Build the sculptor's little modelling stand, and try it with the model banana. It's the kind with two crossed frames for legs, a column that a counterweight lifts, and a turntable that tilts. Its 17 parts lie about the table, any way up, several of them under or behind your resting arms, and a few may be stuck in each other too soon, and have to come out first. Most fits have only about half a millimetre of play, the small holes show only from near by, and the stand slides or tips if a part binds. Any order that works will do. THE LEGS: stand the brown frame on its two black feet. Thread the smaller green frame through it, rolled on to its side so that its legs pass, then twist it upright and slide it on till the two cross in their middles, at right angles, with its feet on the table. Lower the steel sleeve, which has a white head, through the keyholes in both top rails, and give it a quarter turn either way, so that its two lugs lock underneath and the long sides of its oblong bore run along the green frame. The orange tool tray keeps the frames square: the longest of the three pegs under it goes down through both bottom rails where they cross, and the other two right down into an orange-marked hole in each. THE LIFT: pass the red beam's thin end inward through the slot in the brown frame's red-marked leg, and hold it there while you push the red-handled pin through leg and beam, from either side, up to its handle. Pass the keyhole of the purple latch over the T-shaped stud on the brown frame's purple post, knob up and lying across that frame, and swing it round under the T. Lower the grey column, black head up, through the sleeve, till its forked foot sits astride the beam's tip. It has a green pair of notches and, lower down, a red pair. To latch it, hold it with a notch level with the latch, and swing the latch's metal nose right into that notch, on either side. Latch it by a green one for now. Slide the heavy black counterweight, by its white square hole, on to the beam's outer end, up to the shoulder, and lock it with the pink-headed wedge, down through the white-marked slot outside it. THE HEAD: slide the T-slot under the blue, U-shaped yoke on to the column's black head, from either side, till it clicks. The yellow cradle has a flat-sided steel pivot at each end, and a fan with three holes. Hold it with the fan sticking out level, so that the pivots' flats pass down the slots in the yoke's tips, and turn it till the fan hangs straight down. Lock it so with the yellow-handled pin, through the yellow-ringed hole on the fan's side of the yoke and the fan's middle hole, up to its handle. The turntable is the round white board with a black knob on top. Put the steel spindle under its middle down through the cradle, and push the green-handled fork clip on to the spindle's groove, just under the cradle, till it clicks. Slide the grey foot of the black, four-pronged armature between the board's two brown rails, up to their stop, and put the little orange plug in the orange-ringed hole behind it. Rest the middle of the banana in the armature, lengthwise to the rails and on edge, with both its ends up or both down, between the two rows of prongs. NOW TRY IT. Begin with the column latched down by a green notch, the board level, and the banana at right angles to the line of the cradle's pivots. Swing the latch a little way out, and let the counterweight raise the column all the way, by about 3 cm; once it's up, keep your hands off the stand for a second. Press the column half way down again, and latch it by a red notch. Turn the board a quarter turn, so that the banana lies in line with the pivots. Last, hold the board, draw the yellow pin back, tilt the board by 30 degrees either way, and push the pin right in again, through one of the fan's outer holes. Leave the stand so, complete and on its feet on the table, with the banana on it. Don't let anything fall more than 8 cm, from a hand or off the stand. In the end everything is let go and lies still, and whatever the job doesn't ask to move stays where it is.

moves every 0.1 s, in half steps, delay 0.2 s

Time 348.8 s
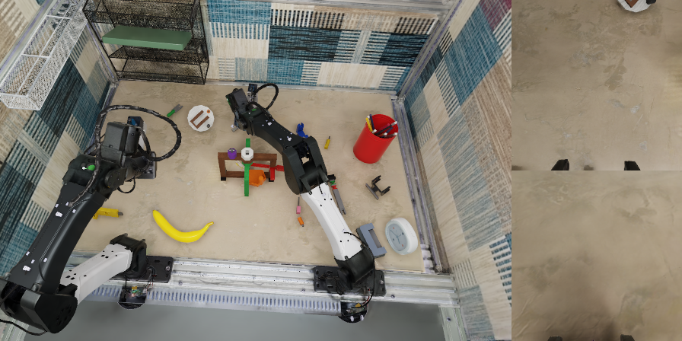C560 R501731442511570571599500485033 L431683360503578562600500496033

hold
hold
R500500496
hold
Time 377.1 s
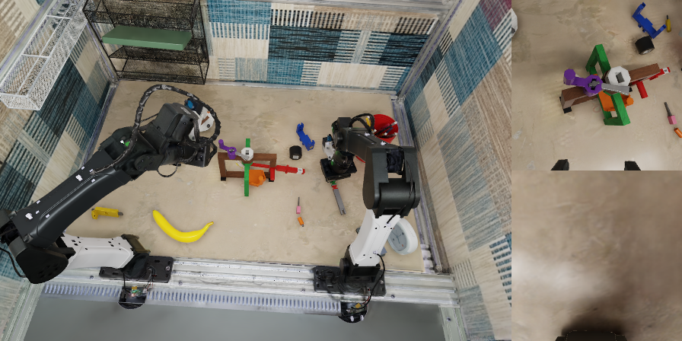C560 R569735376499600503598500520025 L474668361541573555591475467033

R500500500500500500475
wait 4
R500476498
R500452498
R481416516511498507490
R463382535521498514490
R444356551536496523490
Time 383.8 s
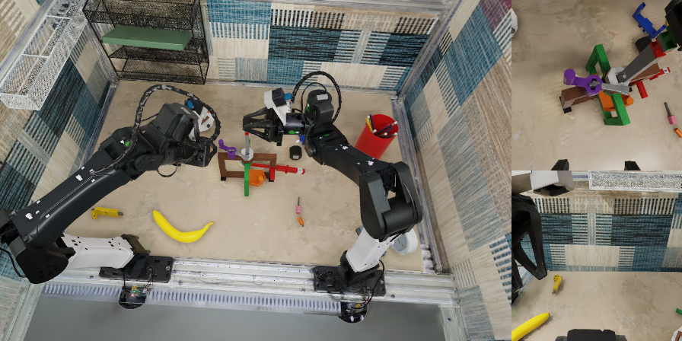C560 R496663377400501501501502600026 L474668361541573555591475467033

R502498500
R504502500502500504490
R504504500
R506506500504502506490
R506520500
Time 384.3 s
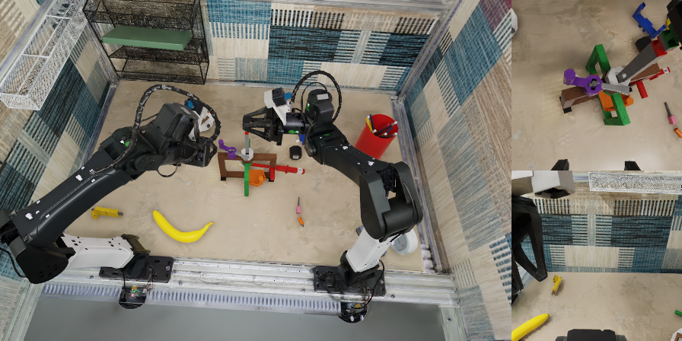C560 R496662377400500501501501600026 L474668361541573555591475467033

R506528502
R504528502
R504526504
R504528504494500500490
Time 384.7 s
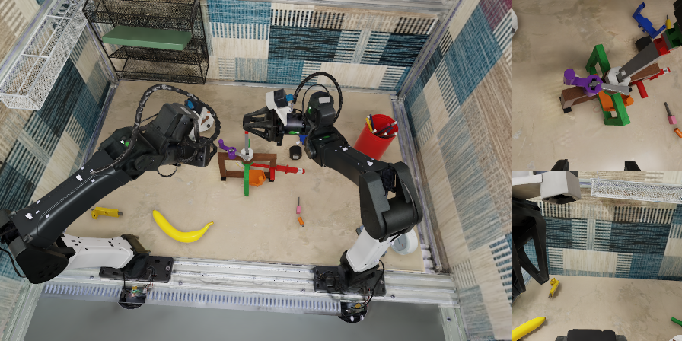C560 R497661376400498501501497600026 L474668361541573555591475467033

R504528506492500501490
R504530506492500499490
R502528506492502499490
R502522504494500498490
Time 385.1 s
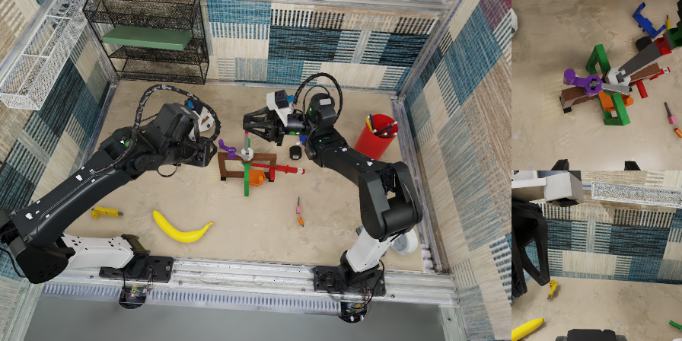C560 R497661376400496501501496600026 L474668361541573555591475467033

R500510504
R500504502
hold
hold
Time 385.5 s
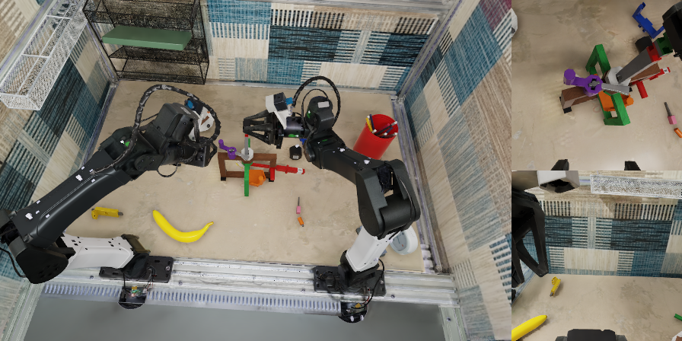C560 R497664377400497501501499600026 L474668361541573555591475467033

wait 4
R502498502
R502496502502502498490
R502496502
R500496502
R500492500
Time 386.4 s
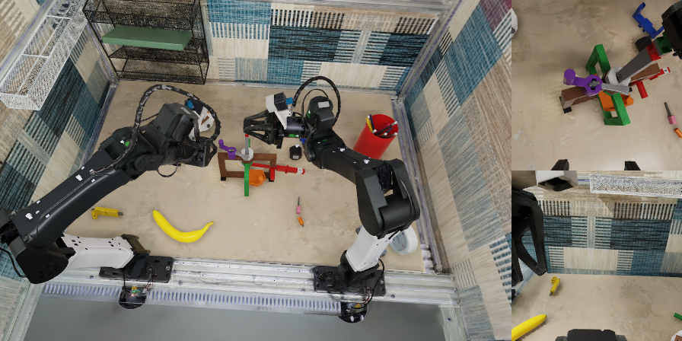C560 R497665377400497501501500600026 L474668361541573555591475467033

R500492500
R500490500
R500490500
R500490498
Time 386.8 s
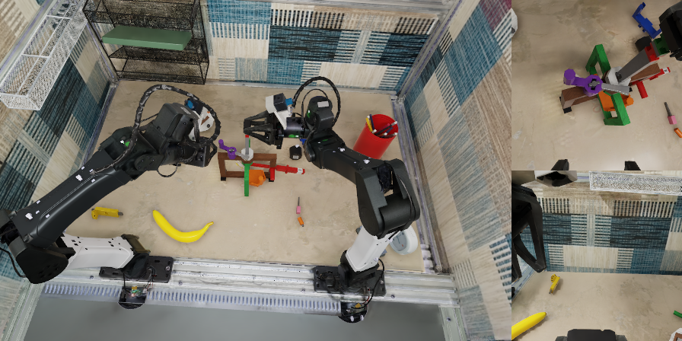C560 R497665377400498501501499600026 L474668361541573555591475467033

R502490498
R502490498
R502492498
R500494500
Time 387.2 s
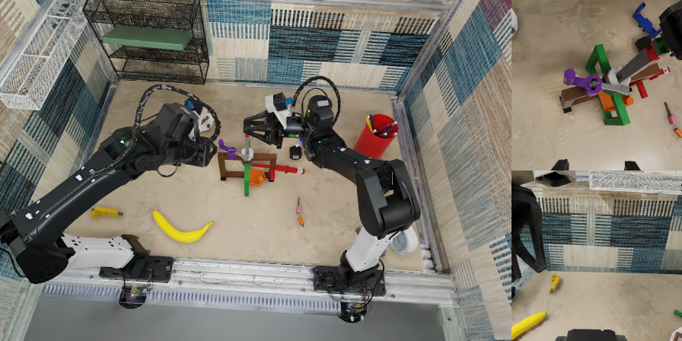C560 R497665377400499501501500600026 L474668361541573555591475467033

hold
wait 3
R502500502500500504490
hold
hold
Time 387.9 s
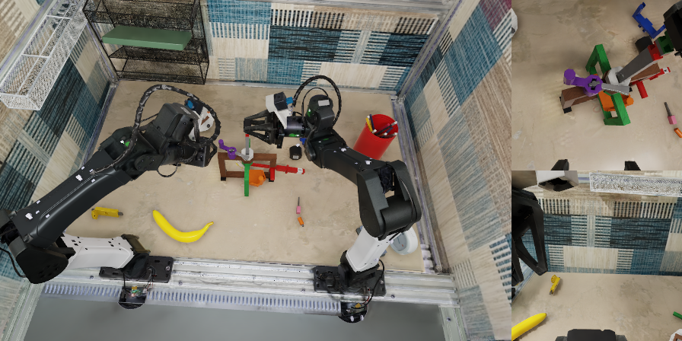C560 R497664377400498501501499600026 L474668361541573555591475467033

R500510502
R500516502
R500518502
R498518502
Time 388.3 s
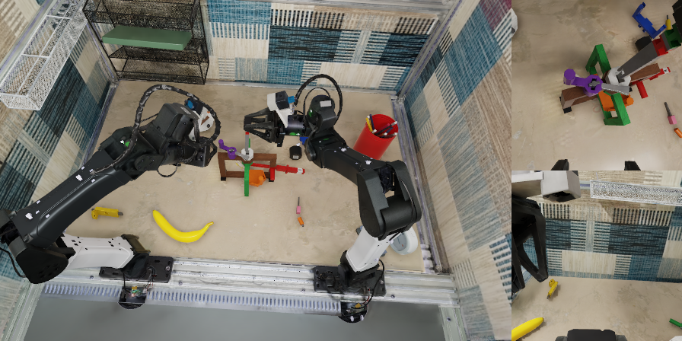C560 R497662377400496501501496600026 L474668361541573555591475467033

R498518502494500496490
R498514500
R500508500
R500506500
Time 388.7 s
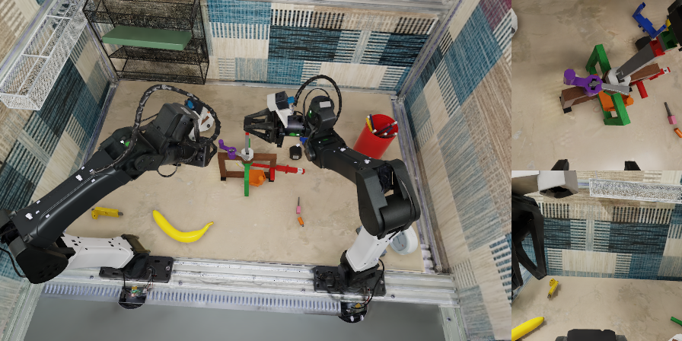C560 R497663377400496501502498600026 L474668361541573555591475467033

R500504500
hold
hold
hold
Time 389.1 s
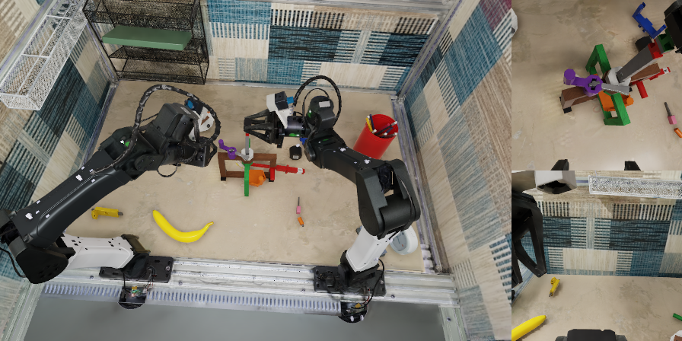C560 R497664377400497502502499600026 L474668361541573555591475467033

hold
hold
hold
R500500500
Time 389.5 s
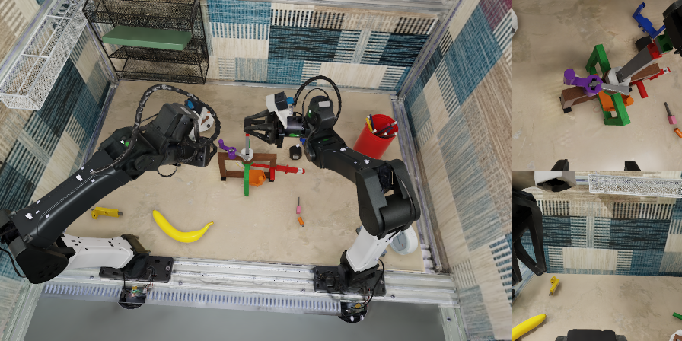C560 R497664377400497502502499600026 L474668361541573555591475467033

hold
R500502498
hold
R500504500
hold
R500504500
R500504500
R500506502
R500506502
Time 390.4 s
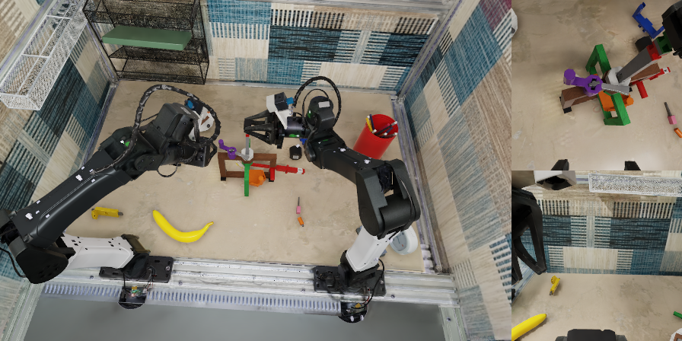C560 R497665377400498502502500600026 L474668361541573555591475467033

R500506502
hold
R502502500
R502502498
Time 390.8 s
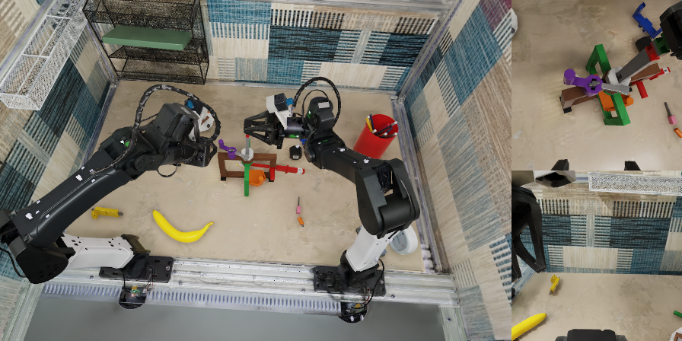C560 R497665377400498502502500600026 L474668361541573555591475467033

R500502496
hold
R496500496
R496500498
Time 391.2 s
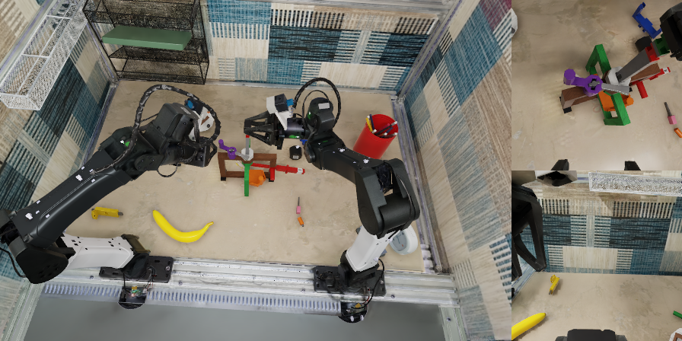C560 R497666377400497502502499600026 L474668361541573555591475467033

R496500500
R498500502
R498500504
R498500502
R498502500
R498506500
R498510500
R498510500
R498506500
hold
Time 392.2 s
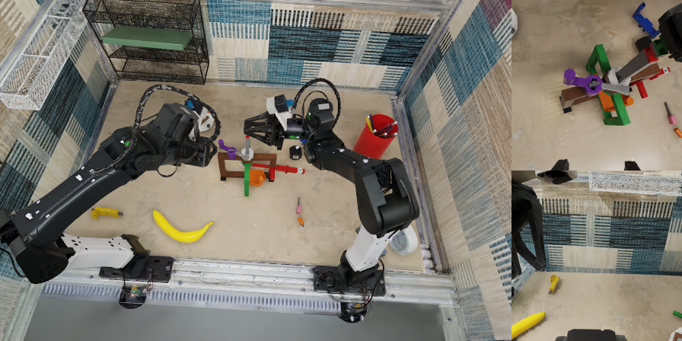C560 R497666377400497502502499600026 L474668361541573555591475467033

hold
hold
R500514500
R502528500
R502540500
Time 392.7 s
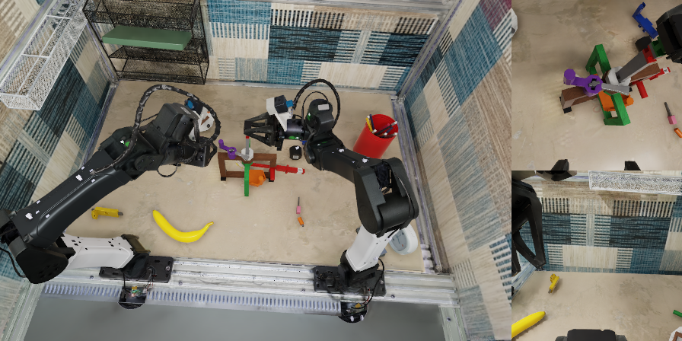C560 R497667377400497502502499600026 L474668361541573555591475467033

R500542500
R500540500
R500540500
R500538500
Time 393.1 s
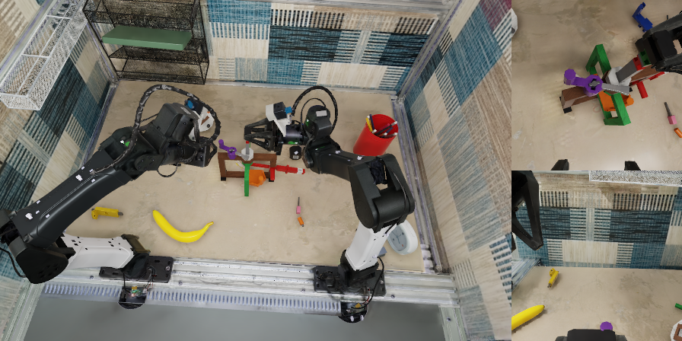C560 R497674377400498502502499600026 L474668361541573555591475467033

R500538500
R500538500
R500538500
R500524500
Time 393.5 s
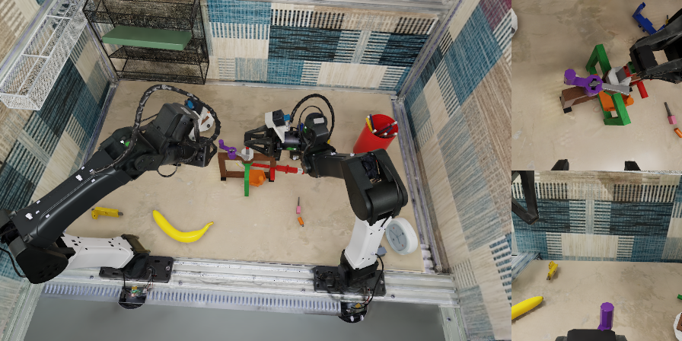C560 R497681377400498502502500600026 L474668361541573555591475467033

R500520498
R500518498
R500522500
R500518500
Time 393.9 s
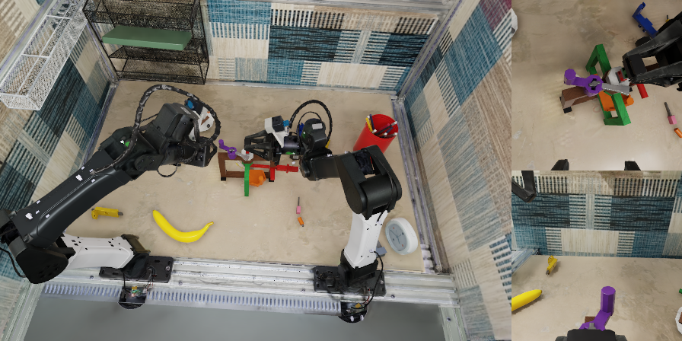C560 R497686377400497502502499600026 L474668361541573555591475467033

R500516500
R500514500
R500518500
R500520500
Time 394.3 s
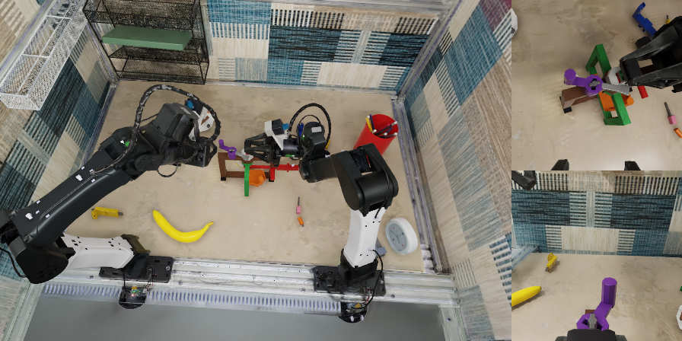C560 R497689377400497501502498600026 L474668361541573555591475467033

R500520500
R500514500
R500510500
R500506500
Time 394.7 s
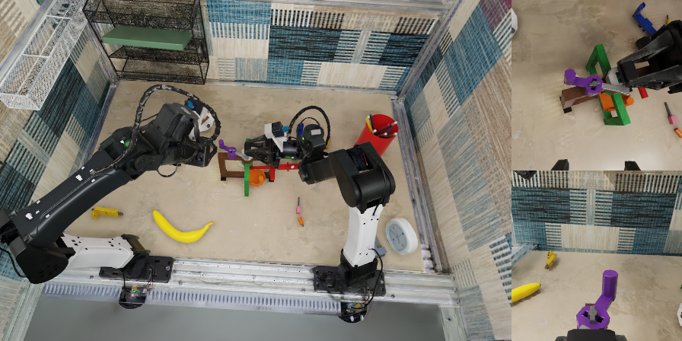C560 R497691377400497501501498600026 L474668361541573555591475467033

R500506500
R500506500
R500504500
R500504500
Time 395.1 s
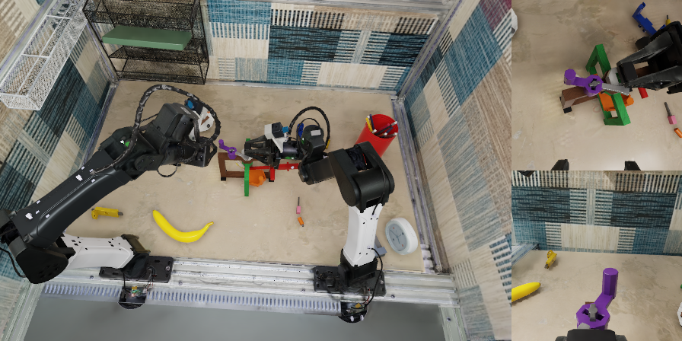C560 R497692377400497501501498600026 L474668361541573555591475467033

R500504500
R500504500
R500504500
R500504500
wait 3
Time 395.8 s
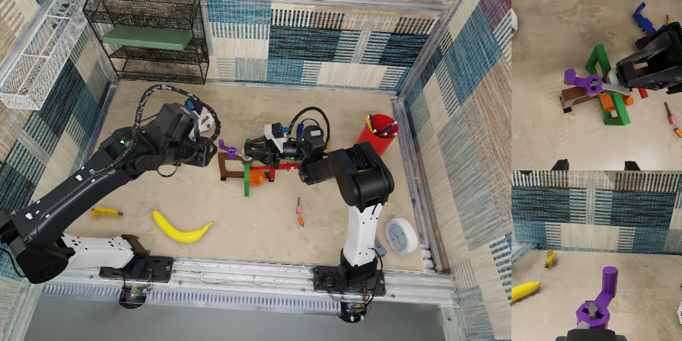C560 R497692377400497502502498600026 L474668360541573555591475467033

hold
R500500500500500498521
R500498500500500500521
R502496500500500500519
R502492500
R502490500
R502490502
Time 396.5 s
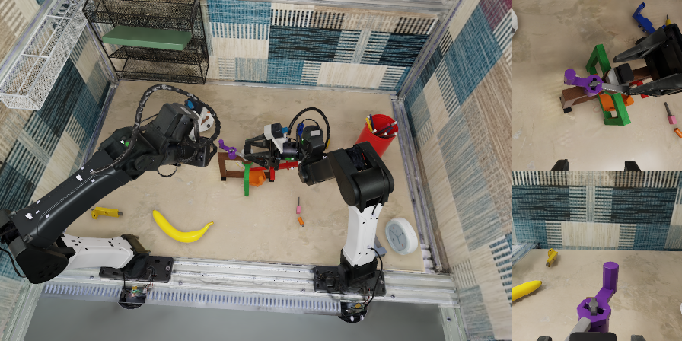C560 R497693377400498502502500600045 L474668360541573555591475467033

R512488501
R522484500
R532482499
R536480495
R534478493506498502500
R527476492506498504500
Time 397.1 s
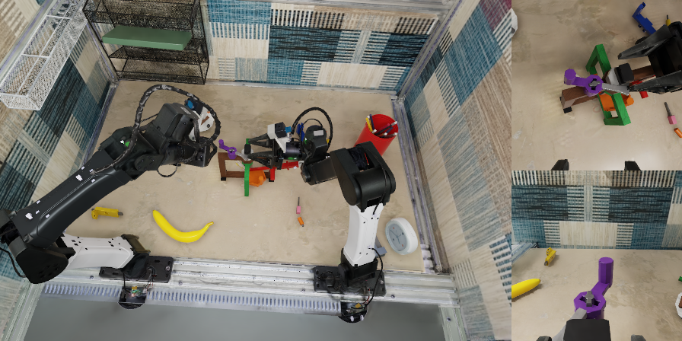C560 R500693378400498503503501600045 L474668360541573555591475467033

R521474492506496504500
R519472492508496503500
R517470493508498503500
R519470492510498501500
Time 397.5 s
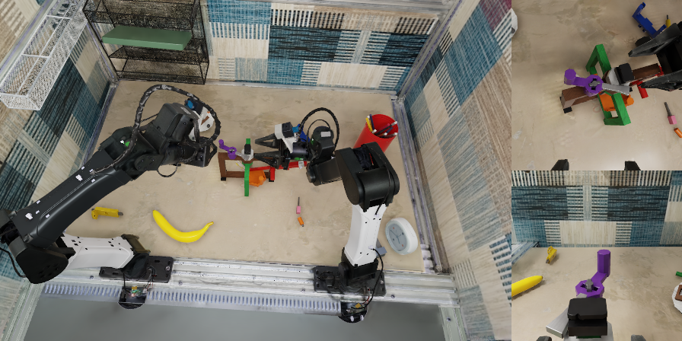C560 R505693378400498503503502600045 L474668360541573555591475467033

R513472493510498501500
R509470493510498503500
R504476494508498501500
R502478494508498501500
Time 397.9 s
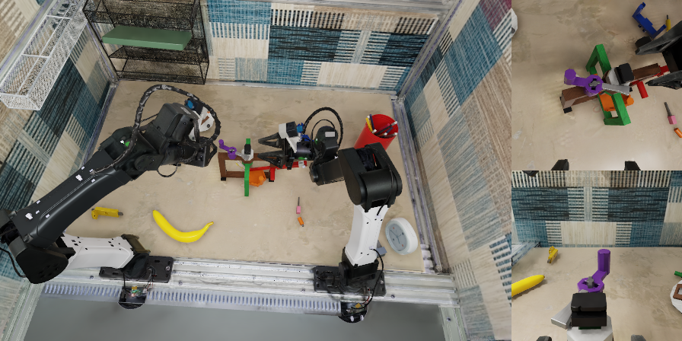C560 R507692377400498503503502600045 L474668360541573555591475467033

R502478496508498501500
R502478496508498501500
R502480498508500501500
R502486500506500502500
